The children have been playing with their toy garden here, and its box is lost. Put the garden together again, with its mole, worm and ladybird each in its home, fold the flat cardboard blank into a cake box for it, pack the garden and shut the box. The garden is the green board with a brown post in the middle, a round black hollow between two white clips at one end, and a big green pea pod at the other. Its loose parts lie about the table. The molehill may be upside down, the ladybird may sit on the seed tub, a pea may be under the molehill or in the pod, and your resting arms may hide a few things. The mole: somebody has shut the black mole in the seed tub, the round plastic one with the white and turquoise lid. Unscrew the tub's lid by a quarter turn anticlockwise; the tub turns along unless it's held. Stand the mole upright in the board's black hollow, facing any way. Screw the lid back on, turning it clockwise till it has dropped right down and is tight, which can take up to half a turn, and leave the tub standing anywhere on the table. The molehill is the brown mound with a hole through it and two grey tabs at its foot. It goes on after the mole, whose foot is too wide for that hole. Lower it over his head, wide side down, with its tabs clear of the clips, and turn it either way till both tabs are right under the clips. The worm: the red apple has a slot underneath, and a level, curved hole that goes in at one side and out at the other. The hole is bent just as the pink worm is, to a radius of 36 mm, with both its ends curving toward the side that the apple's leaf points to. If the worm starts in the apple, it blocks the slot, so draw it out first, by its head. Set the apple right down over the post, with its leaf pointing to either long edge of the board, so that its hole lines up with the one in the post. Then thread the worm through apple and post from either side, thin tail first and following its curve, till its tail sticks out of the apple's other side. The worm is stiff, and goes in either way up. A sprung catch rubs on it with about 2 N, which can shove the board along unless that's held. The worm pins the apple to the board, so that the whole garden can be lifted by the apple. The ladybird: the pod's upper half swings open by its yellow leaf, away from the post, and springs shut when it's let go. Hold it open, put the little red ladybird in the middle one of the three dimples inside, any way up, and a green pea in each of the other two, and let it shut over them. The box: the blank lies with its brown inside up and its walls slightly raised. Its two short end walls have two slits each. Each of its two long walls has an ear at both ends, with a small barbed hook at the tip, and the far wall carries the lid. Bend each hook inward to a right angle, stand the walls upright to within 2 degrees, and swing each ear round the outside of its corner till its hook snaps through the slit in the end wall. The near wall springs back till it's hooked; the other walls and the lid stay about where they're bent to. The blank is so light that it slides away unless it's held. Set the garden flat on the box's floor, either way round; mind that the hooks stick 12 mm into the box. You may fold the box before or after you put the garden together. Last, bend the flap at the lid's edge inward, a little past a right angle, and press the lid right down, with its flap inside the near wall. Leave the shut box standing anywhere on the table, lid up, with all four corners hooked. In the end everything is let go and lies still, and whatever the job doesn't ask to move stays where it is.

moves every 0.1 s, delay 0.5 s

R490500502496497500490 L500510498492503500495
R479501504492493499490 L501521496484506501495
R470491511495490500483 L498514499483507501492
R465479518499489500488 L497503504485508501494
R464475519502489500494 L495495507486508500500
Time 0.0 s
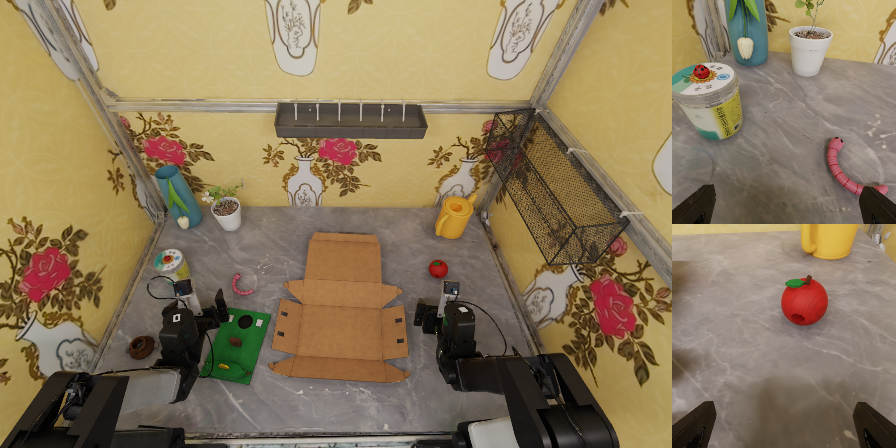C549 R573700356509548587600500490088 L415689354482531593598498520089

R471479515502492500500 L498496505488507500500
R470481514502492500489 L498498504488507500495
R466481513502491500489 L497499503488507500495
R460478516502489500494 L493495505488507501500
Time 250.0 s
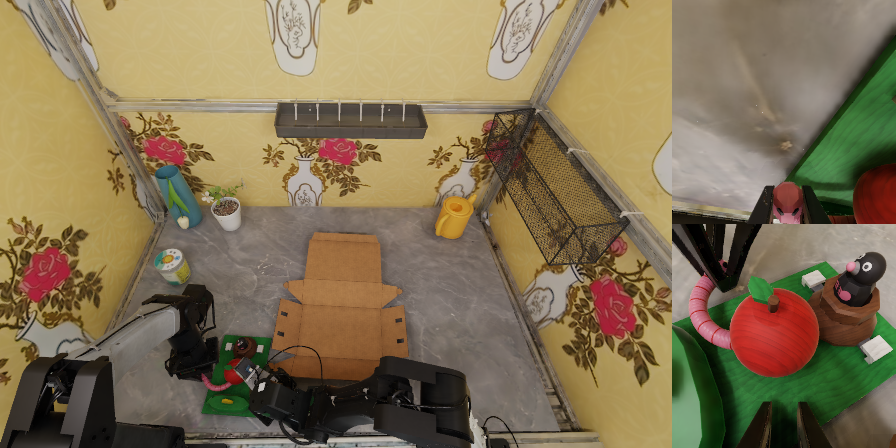C549 R454708306434561544555500583016 L426706307505598479596502530015

R504506498 L502499504
R504506498 L501499503
R504506498 L501499503
R504506498 L500499502
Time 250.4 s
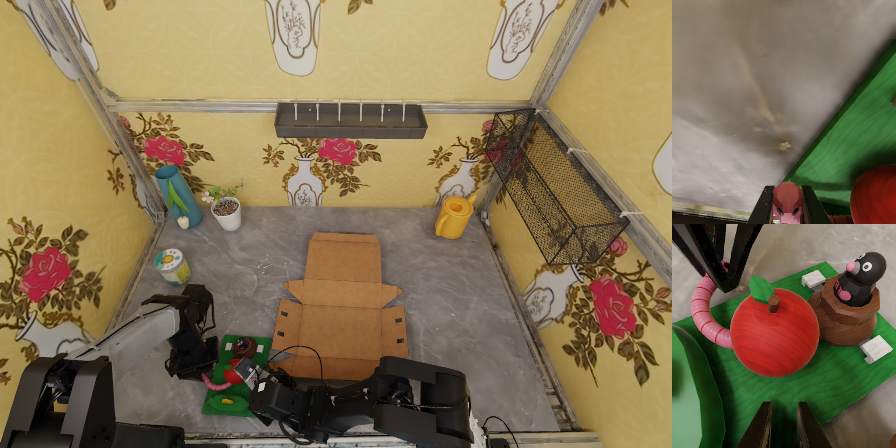C549 R454708306434561544555500583016 L426706308505598479595501531015

R504506498
R504506498
R504506498
R504506498
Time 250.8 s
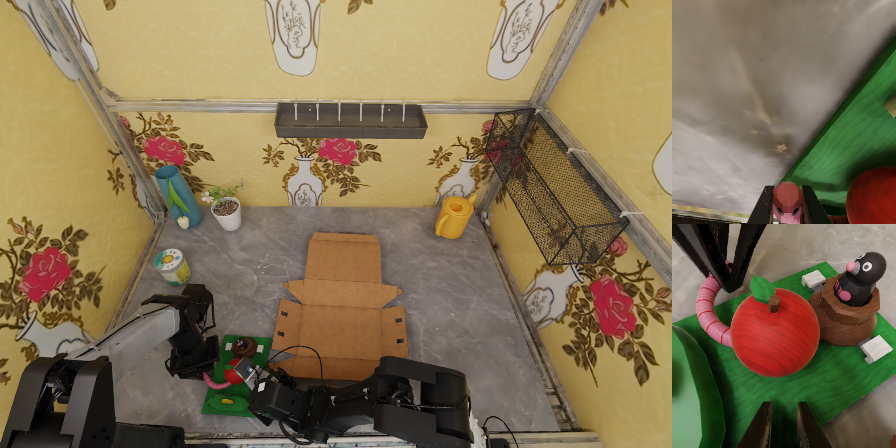C549 R454708306434561544555500583016 L427706308506598481595500532015

R503506498
R504506498
R503506498 L500500501501497500490
R504506498 L501500501501493500490
R504506498 L502500499501489500490
R504506498 L502500497501487500490
R504506498 L502500496501485499490
R504506498 L502501495501485499490
R504506498 L503502494501484499490
R504506498 L503502495501484499490
R504506498 L503502495501483499490
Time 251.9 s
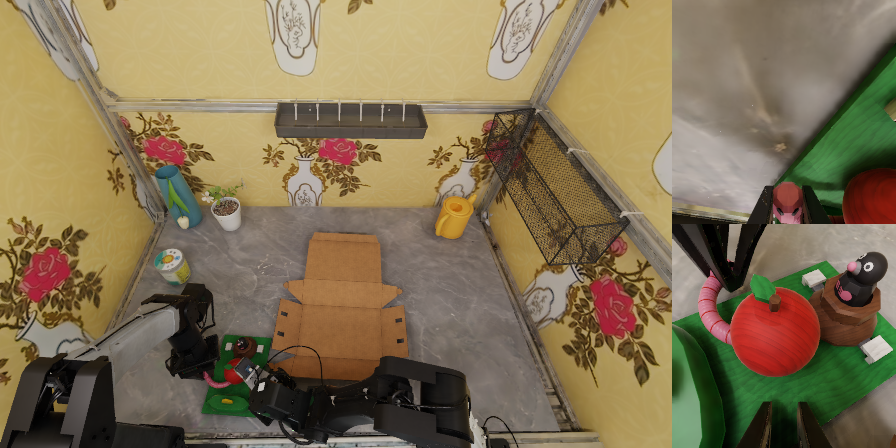C549 R454708306434561544555500583016 L427706308507598481593501538015

R504506498 L503502496501483499490
R504506498 L504502496501483499490
R504506498 L504502497501484499490
R504506498 L504502497501484499490
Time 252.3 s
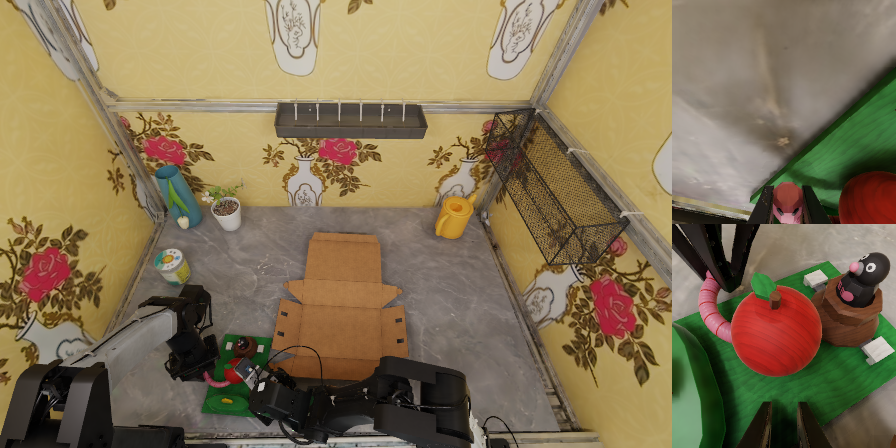C549 R454708306434561544555500583016 L427705307509598482587501549015

R504506498 L504502497502484499490
R504506498 L504502497502484499490
R504506498 L504502497502484499490
R504506498 L503502498502488498490
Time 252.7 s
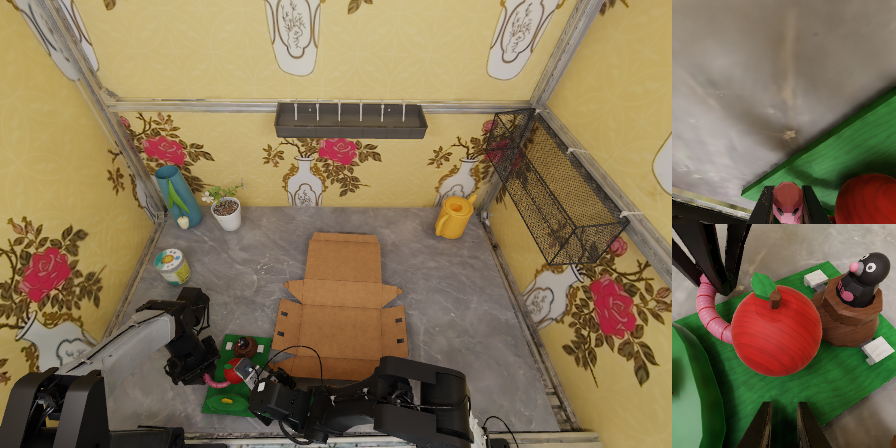C549 R454708306434561544555500583016 L428705306511598483579502561015

R504506498 L503503499502492498490
R504506498 L502503499502495498490
R504506498 L502502500502496498490
R504506498 L502502500502497499490
